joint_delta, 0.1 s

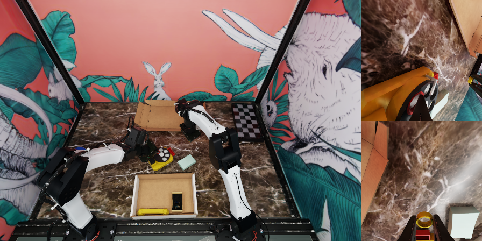R joints 26 132 120 -76 4 86, 414 -115 68, 4 -5 -100, -86 -51 -1, 21. L joints -30 100 54 -5 13 -70, 352 56 50, 41 -50 -76, 43 -63 65, 0. Camera -126 -58 870, 64 -1 -77, -1 -100 0

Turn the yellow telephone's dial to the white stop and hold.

R500500500500500500494 L496522522499485501500
